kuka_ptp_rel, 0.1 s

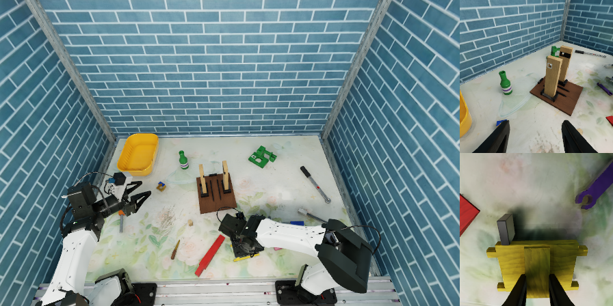R joints 59 84 45 -46 6 46, 138 -107 36, 12 3 -99, 22 -98 0, 24. L joints 19 56 35 -12 60 28, 288 249 226, 68 -69 -27, -71 -70 1, 55. Camera -126 -45 914, 64 -1 -77, -2 -100 0

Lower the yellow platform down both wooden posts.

R: PTP_REL {A1 0.10, A2 -0.81, A3 0.82, A4 -1.70, A5 0.04, A6 0.10}
R: GRIP(0.1)
L: PTP_REL {A1 -1.67, A2 0.38, A3 1.38, A4 -2.03, A5 -2.10, A6 -3.28}
L: GRIP(56.0)
